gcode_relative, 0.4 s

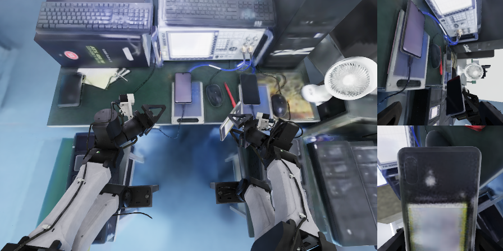R 255 -195 378, 67 57 -47, -44 -20 -87, 80. L 285 82 433, 60 -72 -35, 4 -40 91, 92. Camera 58 -6 997, 30 -3 -95, -4 -100 2

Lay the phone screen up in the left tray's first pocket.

T1 G91 G1 X1.8 Y48.3 Z9.9 A3.8 B-6.1 C8.2 S68.2
T2 G91 G1 X0.3 Y-15.5 Z-7.2 A-6.5 B0.9 C-5.4 S92.0
